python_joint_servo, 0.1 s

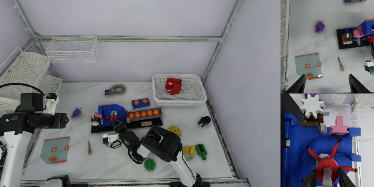R joints 56 126 48 78 21 -92, 338 92 98, 82 57 -1, -1 3 100, 36. L joints 7 64 80 -75 4 6, 249 323 267, 51 -1 -86, -1 -100 0, 71. Camera -120 -41 891, 65 -2 -76, -2 -100 1
right.servo_j([0.982, 2.207, 0.836, 1.359, 0.362, -1.597])
right.gripper.move(0.036)
left.servo_j([0.115, 1.113, 1.391, -1.308, 0.064, 0.099])
left.gripper.move(0.071)

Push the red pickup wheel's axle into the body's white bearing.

right.servo_j([0.979, 2.218, 0.838, 1.346, 0.351, -1.591])
right.gripper.move(0.000)
